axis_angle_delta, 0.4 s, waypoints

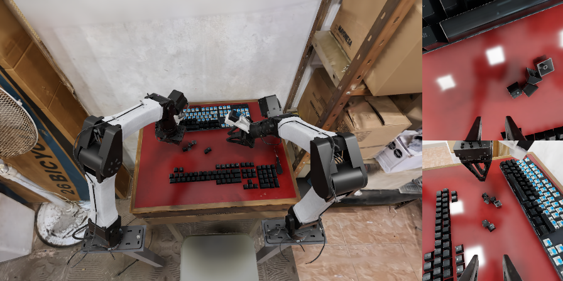R 324 -109 122, 18 80 -58, 97 -22 -1, 28. L 349 110 59, 6 -3 -100, -26 -97 1, 26. Camera -164 -28 853, 54 -1 -84, -4 -100 -1

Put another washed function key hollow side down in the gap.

right position: 0.0 0.0 0.0; gripper: 2.7
left position: 2.2 -6.0 1.5; rotation: 0.06 -0.04 -1.00 42.7; gripper: 2.6
